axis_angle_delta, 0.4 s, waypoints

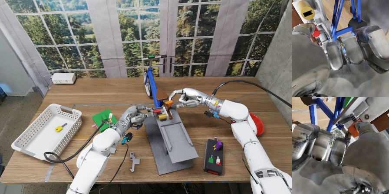R 616 -51 219, -27 87 -41, -96 -29 0, 12, tips -33 -155 235, -33 -176 236, -11 -149 138, 9 -149 135, 27 -154 126. L 567 25 210, 19 -97 -15, 81 24 -53, 10, tips -49 157 229, -48 176 230, -27 152 133, -6 155 129, 17 164 122. Camera 30 38 850, 70 4 -71, 5 -100 0

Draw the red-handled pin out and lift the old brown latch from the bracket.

right position: 0.0 0.0 0.0; rotation: 0.19 -0.49 -0.85 0.1; gripper: 0.0
left position: -0.3 1.4 0.0; rotation: 0.69 -0.39 0.61 0.2; gripper: 0.0; thumb: 0.0 0.0 0.0
